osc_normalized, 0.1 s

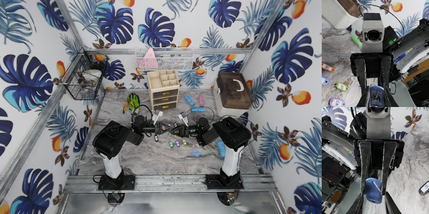R 249 -12 159, -13 99 3, 65 11 -75, 32. L 266 3 176, 0 -100 -2, -65 -1 76, 21. Camera -131 62 892, 62 -1 -79, -1 -100 0

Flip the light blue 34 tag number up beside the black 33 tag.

[-0.013, -0.068, -0.024, -0.076, 0.107, -0.104, 0.32, 0.009, 0.030, -0.037, 0.095, 0.035, 0.056, 0.72]
